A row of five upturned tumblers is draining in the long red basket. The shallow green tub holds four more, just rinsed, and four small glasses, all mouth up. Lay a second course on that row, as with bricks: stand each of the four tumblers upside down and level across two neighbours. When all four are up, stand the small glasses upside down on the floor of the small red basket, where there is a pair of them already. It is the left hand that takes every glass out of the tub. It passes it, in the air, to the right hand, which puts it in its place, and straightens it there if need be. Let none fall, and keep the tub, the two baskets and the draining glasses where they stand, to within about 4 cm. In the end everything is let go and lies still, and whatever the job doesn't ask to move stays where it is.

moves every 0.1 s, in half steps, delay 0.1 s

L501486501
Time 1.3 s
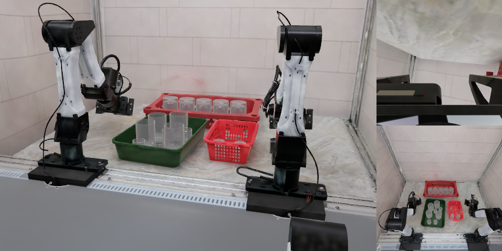C520 R595603551547543577412514546093 L433608594507552585401496511093

L504474504503502500500
L514440488501510501491
L525408477500520503491
L538388451495532506495
L549396428486542509500
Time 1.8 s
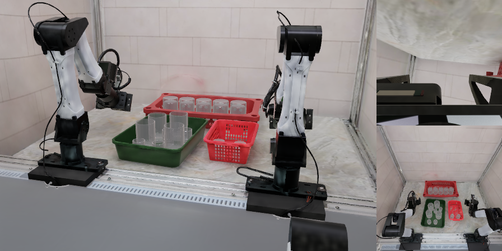C520 R595603551547543577412514546093 L434600591511551585401495515085

L551450408475548515500
L547498398468548516500
L534528417468538516500
L534530417472538515500
L539518418478542512500
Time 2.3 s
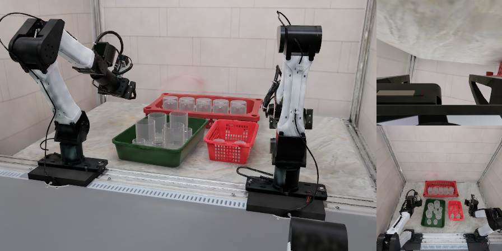C520 R595603551547543577412514546093 L442589577528560575409493540085

L535502434486536509500
L538500431486538509500
L540502425485540508500
L535496437489534506500
L535492434489536506500
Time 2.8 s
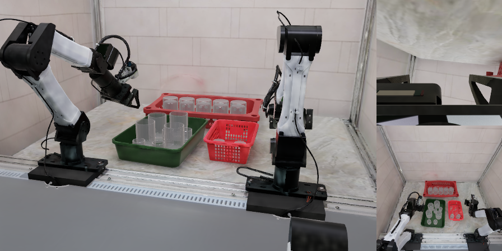C520 R595603551547543577412514546093 L448593564538570560419493559085

L538494428487538507500
L534492438489534506500
L534494435489534506500
L529494440489532506500
L529494440490532505500
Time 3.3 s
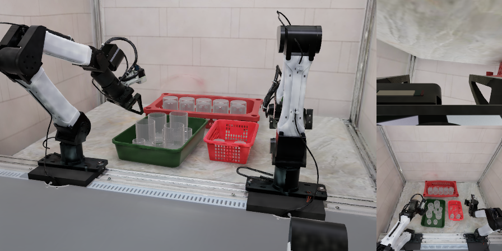C520 R595603551547543577412514546093 L455595551546578543436496577085

L523488455493524502500
L517488464494520500500
L518486470494516500500
L519486471496516499500
L518486475497514500500
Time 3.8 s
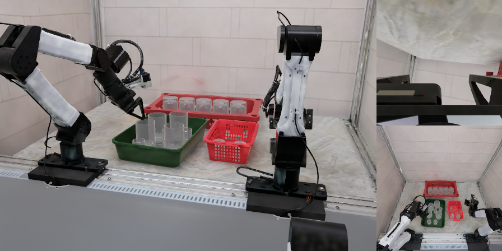C520 R595603551547543577412514546093 L458596542549582531447499585085

L515486478497512500500
L512486484499510499500
L510486490499508499500
L508486491499508499500
L505490494499504499500
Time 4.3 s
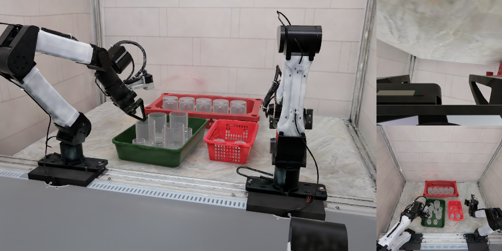C520 R595603551547543577412514546093 L460597539549583527452500588085

L504494498
L503492500
L504492498
L506494497
L504492498
L504492498
L504492498
L504492498
L504492498
L506492497
L504492498
L504492498
L504492498
L504494498
L504504498499500499500
L501514499499498501500
L506528500
L510542504
L516550509
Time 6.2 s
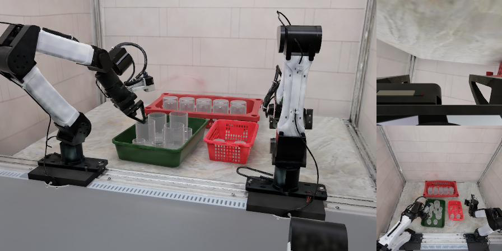C520 R595603551547543577412514546093 L460599538549584525453501588085

L522550518
L526544522504496496500
L526540525507496496500
L522526523507496496500
L518514519507496496500
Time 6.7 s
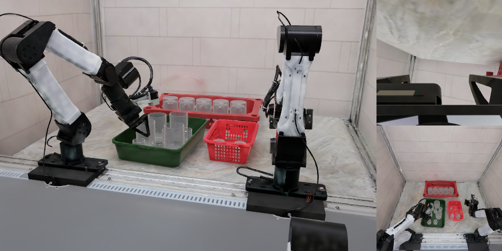C520 R595603551547543577412514546093 L463611538547586522454503589085

L512502517507496496500
L506500511506496497500
L504496507504498496500
L504492507
L504494504503500497472
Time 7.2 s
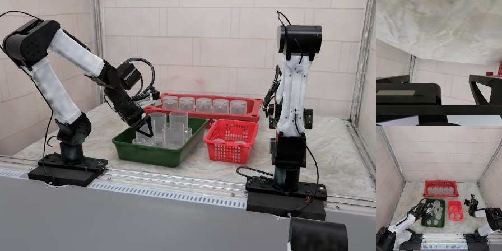C520 R595603551547543577412514546093 L465611540549584525453501588085

L504494504503500497472
L504494504503500497486
L504494504503500497492
L504494504503500497492
L504494504503500497492
R499498501 L515474514508500491490
R497498500501500501500 L525456523514500485490
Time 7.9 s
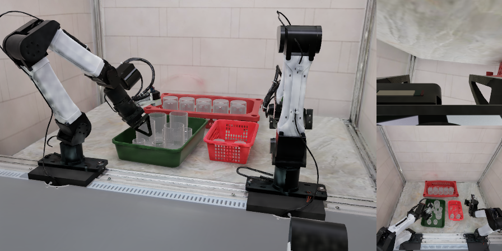C520 R595603551547543577412514546093 L465611540549584525453501588065

R483484506506498511500 L525430523514500485490
R471470514512496519500 L523406522515500484490
R458460515516496529500 L520384519512500487490
R452450518519496535500 L514380511508500488490
R454454517519498535500 L506394503503500494490
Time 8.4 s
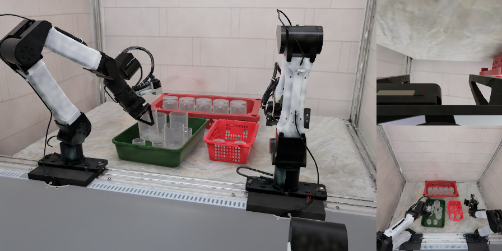C520 R591601551542544579411506545093 L467600543553580530453498588065

R454456514518498539500 L506404497496500493490
R451458514517498541500 L508402497490498490490
R455458513517498538500 L511408497487498488490
R452452515518498539500 L521410506485496478490
R449450513518498542500 L532416513482496469490
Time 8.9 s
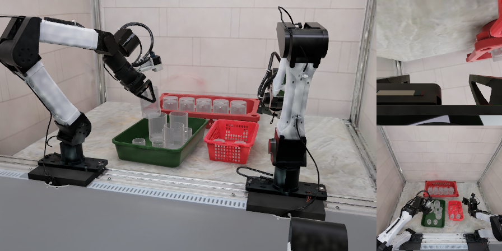C520 R582595553531544584411482542093 L469581544556577529453502588065

R457456514517498538500 L533432512484496471490
R451448514518498542500 L540444513481496462490
R445444514520498546500 L547454514478496457490
R434436515523496552500 L552458521473494450490
R433428516527496556500 L557458524473494444490
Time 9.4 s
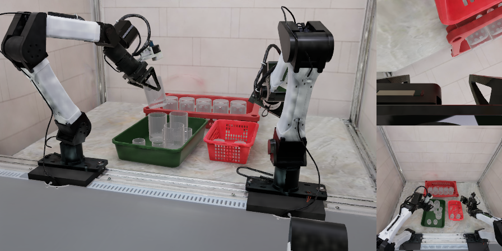C520 R573589554519542589417458538093 L474575546567571521450522584065

R434426517527498556500 L560454524474494443490
R434424517528498557500 L561448522474494443490
R434420517528498557500 L563440527476494441490
R437418517530500559500 L560436529480494440490
R441414519530502559500 L557434530480492440490
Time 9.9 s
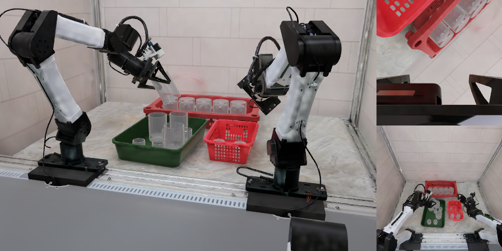C520 R561581556505536593433432530093 L482573549581556515453548574065

R443412520533504558500 L557432530480492440490
R445412520533504558500 L557428530480492440490
R444416521531504557500 L559424531483492440490
R444418521530504559500 L555422535486490440490
R443418520530504559500 L552418538487486438490
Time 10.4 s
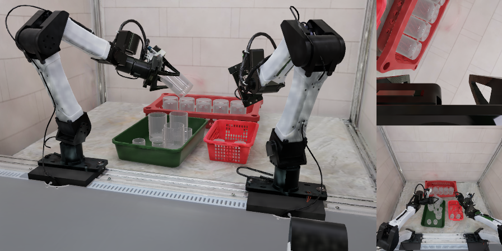C520 R546571558493522597461409518093 L492569555593532517464574556065

R447416518530504559500 L549414535487486435490
R448414517530504559500 L545410534488484434490
R459422517527504550500 L542406534488484434490
R471432514525504543500 L536402534490482432490
R487450507518504528500 L534388534492482429490
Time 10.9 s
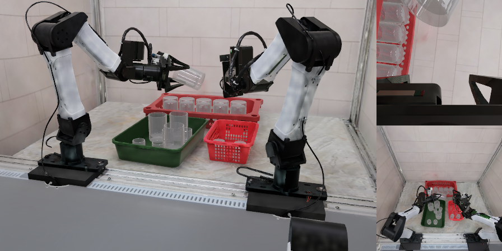C520 R534563560487508599491401507093 L502565560597509522483591539065

R497462503513504515500 L529380533495484429490
R500468503510504510500 L516390526501486443490
R500472503510502507500 L506396522506488450490
R500474503509502505500 L502398518507488455490
R500476503507502504500 L503426514506490467490
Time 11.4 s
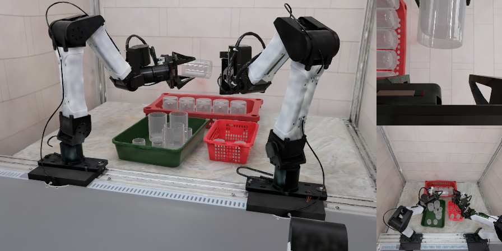C520 R533560560487503599498400503093 L508559564595488529503596528065

R500478503507502504500 L502454510505494480490
R500478503507502504500 L497466509504496487490
R500478503507502504500 L497474509504496490490
R499480501506502503500 L497480509504496493490
R500480503506502503500 L499484507503496494490
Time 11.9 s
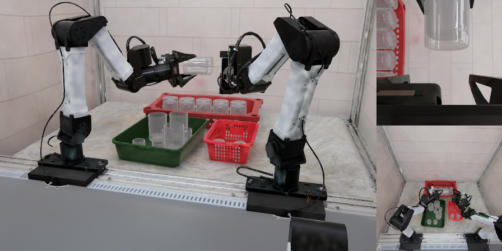C520 R533560560487502599499400502093 L509557565594485531507597525065

R500482503506502503500 L499490507501496496490
R499482501 L500494506
R497482503 L499498507501496499490
R497484503 L499496507
R497484503 L497492506
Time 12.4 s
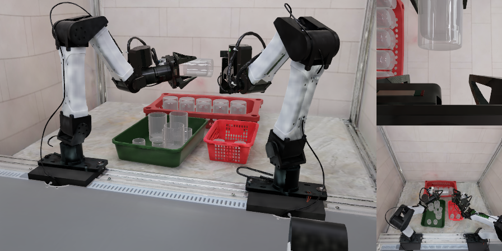C520 R534560560488502599499400502093 L509559565594488531505597523065

R497484503 L497486506504496496490
R497484503 L497484506505496494490
R497484503 L497484506505496494490
R497486503 L496480504507496493490
R497486503 L496480504507496493490
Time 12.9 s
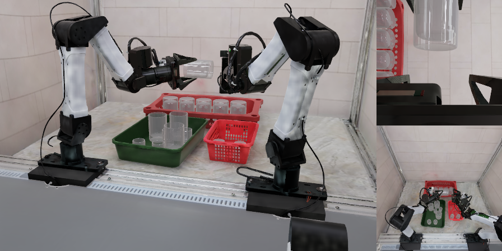C520 R534559560488501599499400501093 L509560565594489531504598521065

R497486503 L497480506507496493490
R497486503 L497480506507496493490
R497486503 L496480504507496493490
R497486503 L496480504507496493490
R499490501 L496480504507496493490
R499494501 L497480506507496493490
L496480504507496493490
L496480504507496493490
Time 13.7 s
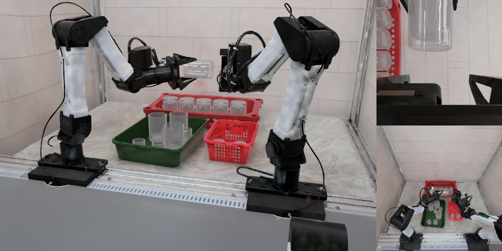C520 R533558561488500599500400500093 L509561565594489531504598521065

L496480504507496493490
R499502501499498501500 L497480503507496493490
R497508503496498504500 L497480503507496493490
R493512507493498504500 L497482503507498493490
R488516513492498506500 L497482503505498494490
R468514516492498506500 L497484503505498494490
R448512517493500504500 L499484501505498494490
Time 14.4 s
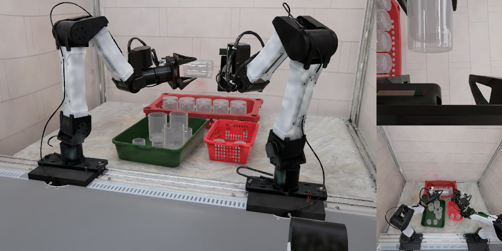C520 R532558562488500599503400501093 L509560566594489532504597522065

R440510514 L499484501505498494490
R449508513 L499484501505498494490
R466508512496506499500 L499484501505498494490
R476506511497506500500 L497484503505498494490
R487508507 L499484501505498494490
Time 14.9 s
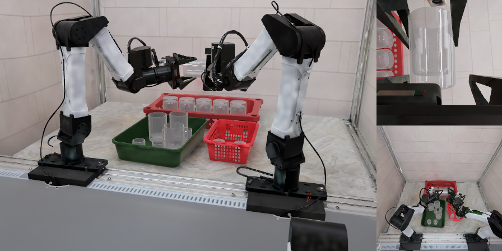C520 R520558565486501599505400502093 L509560566594488532505597522065

R487510505 L499486501504500496490
R490508505 L499488501
R486506506 L499488501
R485504505 L500488500
R485506505 L501488499
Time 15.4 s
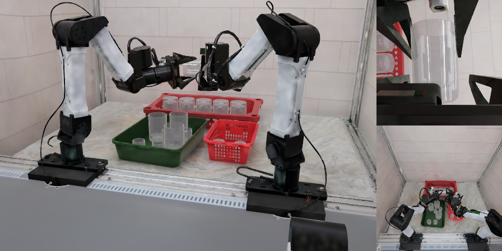C520 R516559566487502599505400502093 L509560566594488532505597523065

R490506505 L501488499
R497508503497500497500 L501488499
R501510501 L500488500
R503510500497500494500 L500488500
R503510500497500494500 L500488500
R501510499 L501488499
R503510500 L500488497
R503510500 L501490499
R503510500 L500488500
R503510500 L500488500
R503510500497500494500 L501488499
R501510499 L501490499
R501510499 L501490499
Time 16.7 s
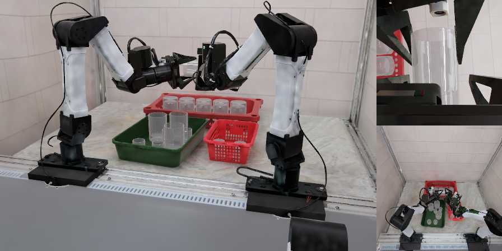C520 R515559566487502599505400502093 L509560566594487532505597523065

R501510499 L500488500
R501510499 L500488500
R501510499 L500488500
R501508499 L500488497
R501508499 L500488497
R501506499 L501490499
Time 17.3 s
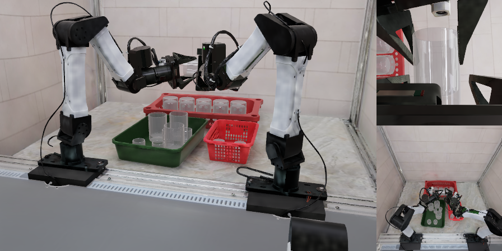C520 R515559566487502599503400503093 L509559566594487532505597523065

R501504499 L501490499
R501504499 L500490500
R501504499 L500490500
R503504500 L500490500
R501504499 L501490499
R501504499 L501490499
R503504500 L501490499
R501504499 L500490500
L501492499
L500490500
R503504500500500500464 L501492499
R501504499500500500464 L500492500
R501504499500500500482 L501492499
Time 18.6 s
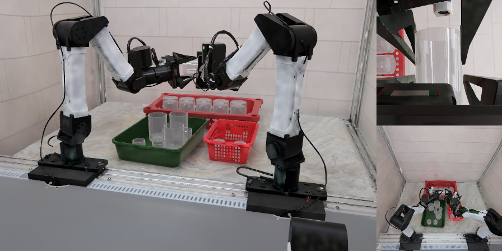C520 R515559566487503599503400503070 L509559566594487532506597523065

R501504499499500501493 L501492499
R501504499499500501493 L501492499
R501504499499500499493 L500492500
R501498499500500500490 L500498500500500500490
R501494499501500501490 L500504500
R500488500503500503490 L501510501497500503490
R500484500504500504490 L501516501496500504490
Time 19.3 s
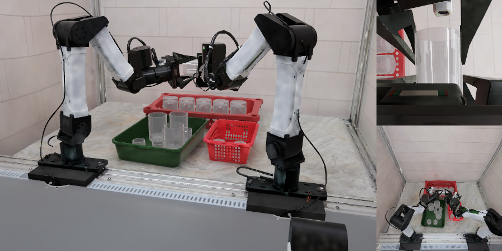C520 R515559566488503599503400503065 L509559566594487532506597523065

R500480500506500505490 L501522501495500506490
R500480500506500505490 L501520501495500506490
R500480500506500505490 L501520501495500506490
R500480500506500505490 L501520501495500506490
R500480500506500505490 L501520501495500506490
R500482500506500505490 L501520501495500506490
R500482500506500505490 L501520501495500506490
R500482500504500504490 L501520501495500506490
R500482500506500505490 L501520501495500506490
R500482500506500505490 L501520501495500506490
R500482500506500505490 L501518501496500504490
R500482500506500505490 L501518501496500504490
R500482500506500505490 L501518501496500504490
R500482500507500504490 L501518501496500504490
R500482500507500504490 L501518501496500504490
R500482500506500503490 L501518501496500504490
R500482500507500504490 L501516501496500504490
R500480500507500504490 L500516500496500504490
R499480499507500504490 L499514501496500504490
R500480500507500504490 L499516501496500504490
R499480499507500504490 L500516500496500504490
R499480499507500504490 L500514500496500504490
R500480500507500504490 L500516500496500504490
R500480500507500504490 L500516500496500504490
R499480499507500504490 L500514500496500504490
R499480499507500504490 L500516500496500504490
R501474499507498507490 L500530497490502510528
R504470496509498508490 L498544496485504516528
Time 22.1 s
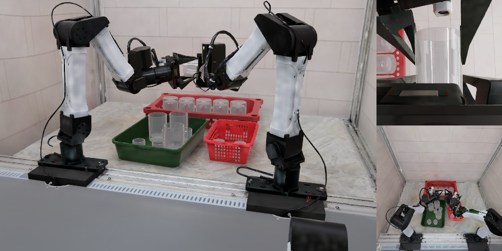C520 R515560566488503599503400503065 L509560566594487532506597522070

R517470491510498507490 L477536498485504513519
R529470486510498507490 L456514500492504506500
R535462486513496507490 L441510505495502506500
R544448489517498505490 L435500507500500506500
R524436512523498499490 L452500490507502513500
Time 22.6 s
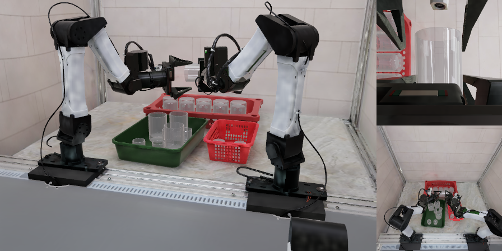C520 R516564565485507599500400507065 L505567566595496531499599515093

R501432531527494489490 L471508470512506522500
R481440546526490475490 L480520454518506533491
R468460558520488461490 L484518447525506540491
R463490556511486450490 L483518445528506543495
R466510553506484445490 L486524445528506546500
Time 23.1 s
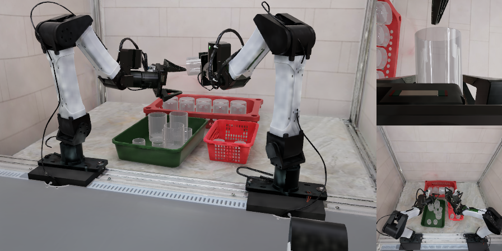C520 R516558572483500598488401498065 L498572562595512530481596520085

R468512555507484443490 L483526451528504549500
R466510556505484442490 L483526454530504550500
R463506559508484442490 L482522455531504549500
R462504558508484442490 L480514460534504549500
R465504558510484440490 L479510461534502549500
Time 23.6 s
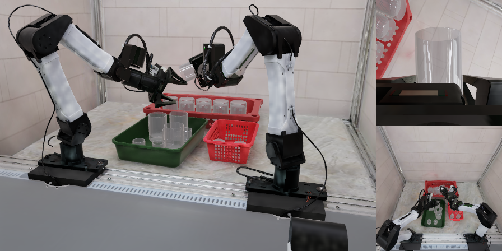C520 R510562583475505597456410493065 L495581550589538527455582534085

R466506559510484440490 L478510462534502549500
R468508558508484442490 L475512465534500549500
R468510558507484440490 L474514470534500549500
R468510558507486440490 L472514474534498549500
R469510556508486442490 L472510477535498547500
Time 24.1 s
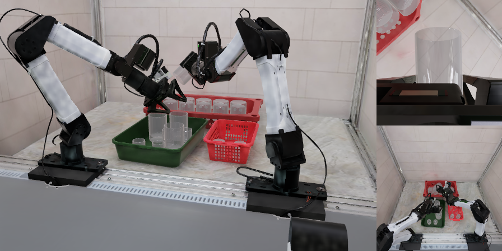C520 R503563594469511594430431485065 L492589539573562529433556549085

R472512556507486443490 L473508480535496547500
R473516555507486443490 L474510481534496546500
R475516556505486442490 L473510482534494546500
R473516557505486442490 L471512484531490546500
R473516557505486442490 L471506487532490542500
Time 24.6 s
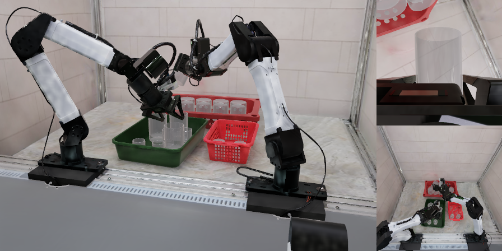C520 R496565605466518592412459476065 L488597529551578536423522560085

R473516557505486442490 L474500489532490539500
R475520553505488442490 L477490501528488526500
R477522550504488443490 L483484509522488515500
R488520533500492459490 L491476516516488504500
R495516520499494472490 L508462518512490490500
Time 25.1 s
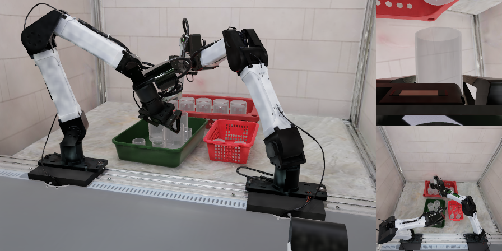C520 R490567616466525590406490467065 L483602524532583546422495563085

R497512511499496480490 L523452516509492479500
R497502511501496487490 L530450515508494474500
R499504510500498492490 L529450513506494476500
R500508506 L524452512506494479500
R500512506497498497490 L520456511507494481500
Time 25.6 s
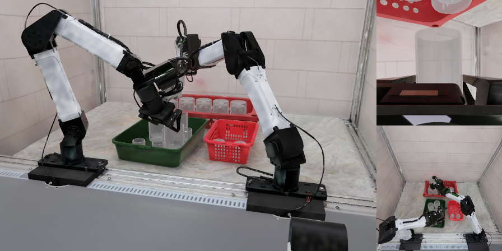C520 R489570617467531589406500465065 L484601525532581548421494562085

R500516506 L520456511507494481500
R500514506497500497490 L519456512507494481500
R500516506 L519456512507494481500
R502516504496500499490 L519456512507494481500
R502510504 L517456511507494481500
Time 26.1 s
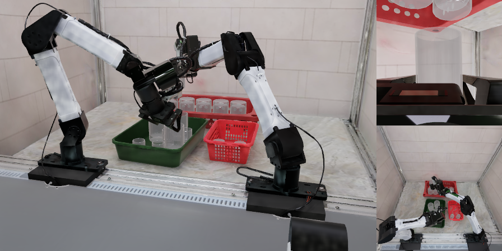C520 R489572617467533588406501465065 L484601525532581549421495562085

R502508504 L517456511507494481500
R500506506 L516462509505494483500
R502504507 L513472510504496487500
R502502507 L512474508504496490500
R502502507 L510474507504496490500
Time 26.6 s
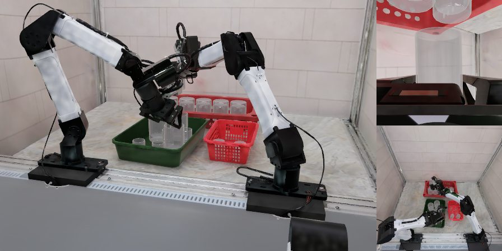C520 R489573616467535588406501465065 L485599526535580550421497561085

R500502506 L511474505504496490500
R500500506 L510476507504496490500
R500494506 L510476507504496490500
R500490503 L509478508504496490500
R500488503 L509478508504496490500
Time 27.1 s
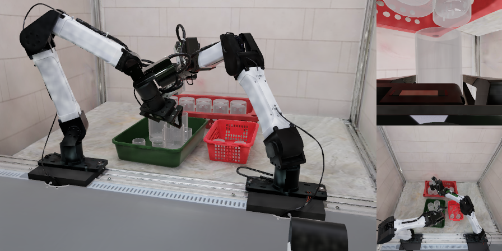C520 R489575617468536588406501465065 L485598526535579550421497561085

R500488503 L509478508504496490500
R500488503 L509478505504496490500
R502488504 L509478505503496491500
R502488504 L507480504503496491500
R500488503 L506480505503498491500
R502488504 L506482505503498494500
R500488503 L506482505503498494500
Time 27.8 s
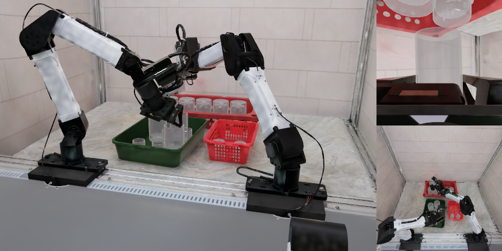C520 R489575617468536588406501465065 L486598526536579550420498560085

R500488503 L506484503503498494500
R502490504 L506484503503498494500
R500488503 L506484503503498494500
R500488503 L506484505503498494500
R502488504 L506484505503498494500
R500488503 L504484504503498494500
R500488503 L506484503503498494500
R500488503 L506484503503498494500
R500488503 L506484505503498494500
R500488503 L504484504503498494500
R500490503 L506486503503498494500
R500492503 L506486503503498494500
R500496503 L506484503503498494500
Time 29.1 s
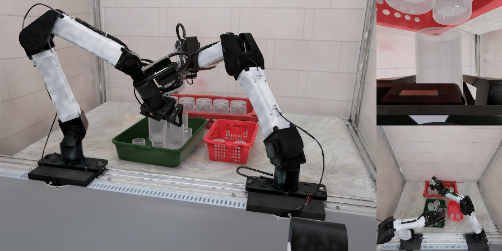C520 R489574617467535588406501465065 L486598527536578551420498560085

L506486503501498493500
L506486503501498493500
L506486503501498493500
R501504501 L506486503503498494500
L506486503
L504486504
R501504501 L506488503
R501504501 L506488503
L506488503
L506488503
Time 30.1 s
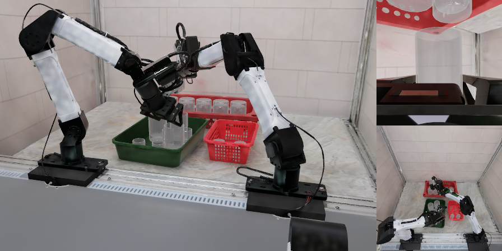C520 R489573617467535588406501465065 L486597527536578551420498560085

L504488501
L504488501
L504490501
L503492500
L503494500
